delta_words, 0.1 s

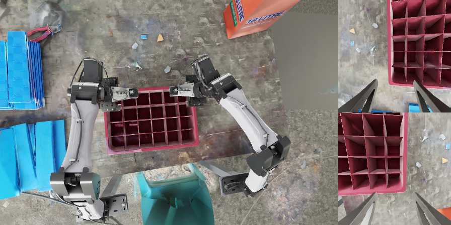R 183 841 148, -28 96 5, -8 -7 99, 73. L -95 828 130, 35 93 13, 7 11 -99, 73. Camera 1053, 13 99 8, 99 -13 0

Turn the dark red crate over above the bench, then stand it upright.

R right 5 up 11 away 5 tipaway 3 tipright 2 open 1 L left 21 down 4 near 1 ccw 1 tipleft 6 open 1
